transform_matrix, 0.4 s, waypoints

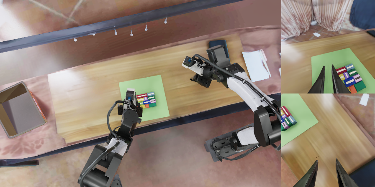R 331 -242 76, 34 35 -87, 71 -70 0, 40. L 343 35 62, 82 -41 -40, -44 -90 4, 14. Camera 79 91 1304, 20 -7 -98, -35 -94 0
right matrix: 0.611 0.714 0.342 0.331 0.621 -0.700 0.351 -0.242 0.490 -0.002 -0.872 0.076; gripper: 0.040
left matrix: 0.378 -0.439 0.815 0.343 -0.148 -0.898 -0.415 0.035 0.914 0.036 -0.404 0.062; gripper: 0.014

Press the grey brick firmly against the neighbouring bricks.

right matrix: 0.612 0.714 0.341 0.331 0.621 -0.700 0.351 -0.242 0.489 -0.003 -0.872 0.076
left matrix: 0.616 -0.369 0.696 0.321 -0.209 -0.928 -0.307 0.038 0.759 0.044 -0.649 0.083; gripper: 0.013
